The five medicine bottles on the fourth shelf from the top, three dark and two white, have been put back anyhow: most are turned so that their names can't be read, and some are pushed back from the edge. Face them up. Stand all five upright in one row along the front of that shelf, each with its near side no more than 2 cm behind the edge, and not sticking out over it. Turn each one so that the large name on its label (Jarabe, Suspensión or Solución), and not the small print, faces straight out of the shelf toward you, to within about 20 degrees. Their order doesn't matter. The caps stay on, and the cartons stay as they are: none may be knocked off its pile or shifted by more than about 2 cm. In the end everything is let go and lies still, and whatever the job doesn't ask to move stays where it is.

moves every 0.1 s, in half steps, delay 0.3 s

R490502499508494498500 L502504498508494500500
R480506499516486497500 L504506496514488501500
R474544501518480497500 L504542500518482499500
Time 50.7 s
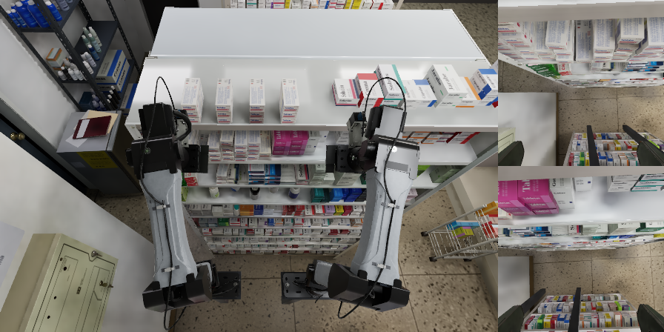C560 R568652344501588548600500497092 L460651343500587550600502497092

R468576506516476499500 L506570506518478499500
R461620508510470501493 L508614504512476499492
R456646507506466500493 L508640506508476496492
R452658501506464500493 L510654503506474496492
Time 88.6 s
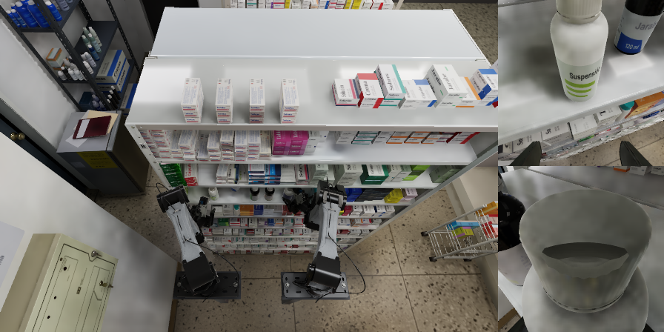C560 R551800386440537571576500565063 L454800367528554579594500467065

R538462494510498499500 L526504509492478504500
R556462467512494497500 L537492526490456505500
R567460450514492497500 L534482536488434505500
R569462444516490495500 L544488529486424501500
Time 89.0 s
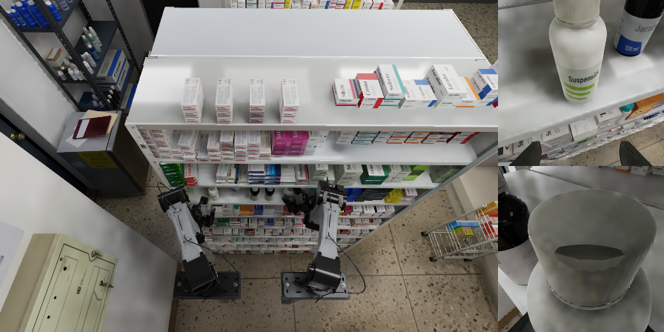C560 R551800384439537570576501565063 L456800368527554580595501468064

R566466440514490495500 L551488527492418502500
R553480455512494493500 L551494523506422500500
R544490472513500491500 L547504513516428501500
R528488496513500491500 L539508510516450499500
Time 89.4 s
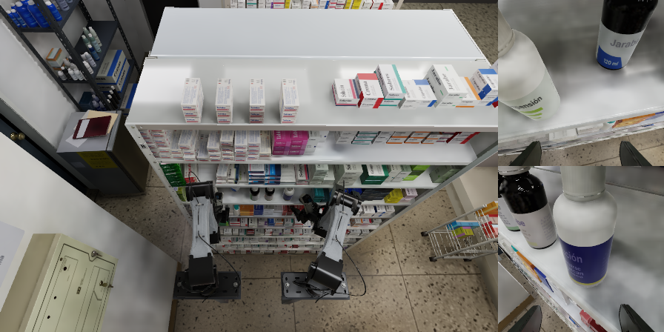C560 R561800372438537569576505565063 L472799371512560579599501484064

R512488503508498494500 L536516500512472499500
R506490504 L509522488504482502500
R504490504 L487520489500486504500
R506488506 L478516493500486504500
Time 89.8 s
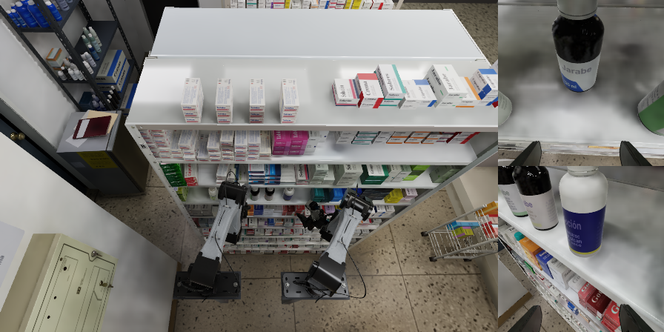C560 R567800366440537571576502564063 L488798374497555584600500503064

R506488506 L478514493498490504500
R506490506 L480516493498490504500
R508490508 L480516491498492506500
R508490508 L484514493498492504500
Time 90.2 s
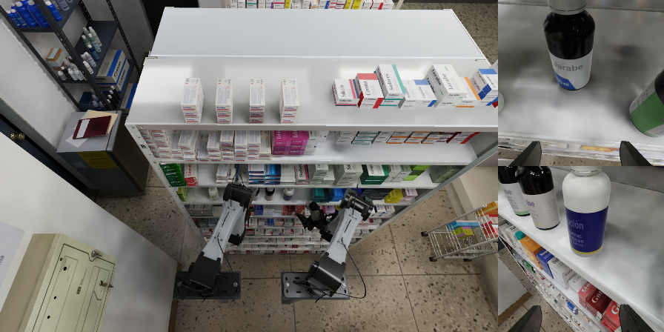C560 R567800365439537570576501565063 L490798374495553584600499507064

R508490508 L488508495
R506492508 L496502500
R504496506
hold
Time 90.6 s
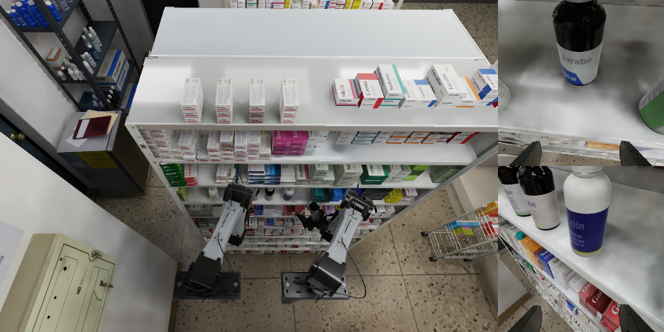C560 R567800365439536570576501565063 L488800373491554584600501510064

hold
hold
L497502510500502502510
L493504520500504502510
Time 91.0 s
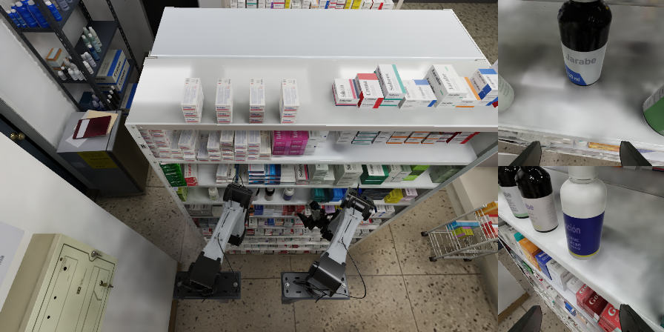C560 R568799366439536571576500565063 L488800373490554584599501511064

L495504544506506502505
L494504564510506503500
L494504576512506505500
L495502582514508505500
